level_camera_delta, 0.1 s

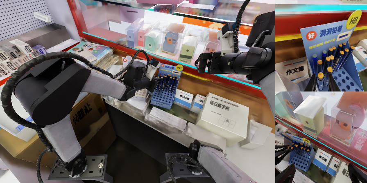R 270 258 365, -1 58 82, 100 0 2, 93. L 107 418 449, 73 34 60, 65 -7 -75, 23. Camera 454, 1 76 65, 100 -1 0

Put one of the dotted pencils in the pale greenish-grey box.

R500500500500500500501 L501501501501499500501
